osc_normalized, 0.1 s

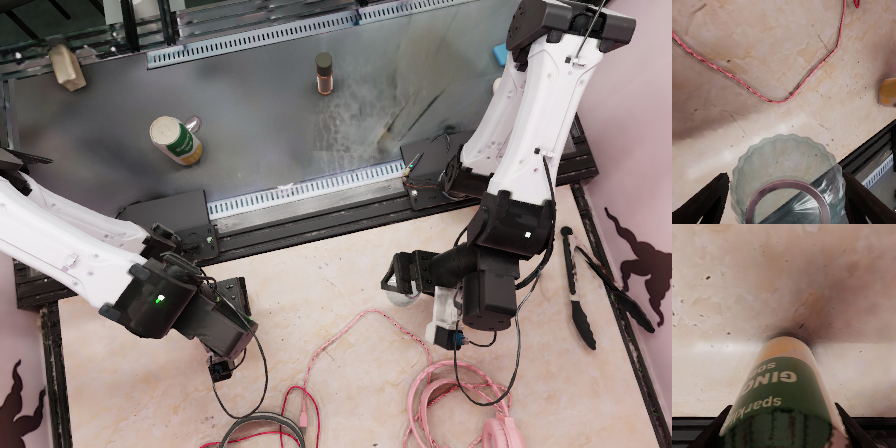R 140 -191 87, 11 -1 -99, 2 -100 1, 66. L 180 135 110, 15 -53 -84, -28 -83 48, 82. Camera 147 13 761, -16 4 -99, 23 97 0

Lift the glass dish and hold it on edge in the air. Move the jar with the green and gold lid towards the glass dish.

[0.000, 0.000, 0.000, -0.001, -0.005, 0.000, -1.00, -0.006, -0.026, 0.024, -0.053, 0.015, 0.006, -0.66]
